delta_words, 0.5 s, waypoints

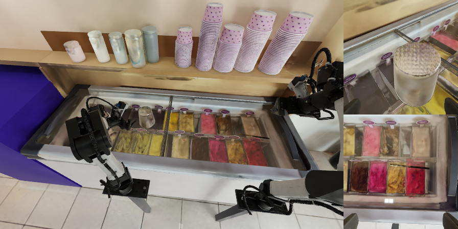R 467 443 392, 2 88 47, 100 2 -8, 94. L -239 643 542, 62 36 69, 73 6 -69, 94. Camera 783, 0 76 65, 100 0 0

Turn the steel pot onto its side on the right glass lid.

L right 9 up 4 away 3 tipaway 2 cw 3 tipright 1
